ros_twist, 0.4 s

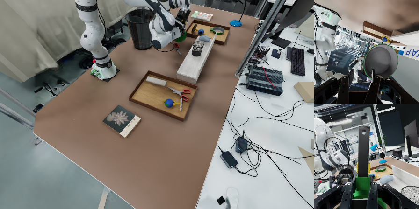R 439 -34 299, 9 99 -6, 96 -11 -25, 33. L 358 32 250, 13 -99 -5, 93 14 -34, 47. Camera 839 -1129 866, -29 49 -82, 87 49 -1

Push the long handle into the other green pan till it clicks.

right_twist: {linear: {x: 0.005, y: -0.001, z: 0.007}, angular: {x: -0.01, y: 0.00, z: -0.01}}
right_gripper: {position: 0.000}
left_twist: {linear: {x: 0.000, y: 0.000, z: 0.000}, angular: {x: 0.00, y: 0.00, z: 0.00}}
left_gripper: {position: 0.047}
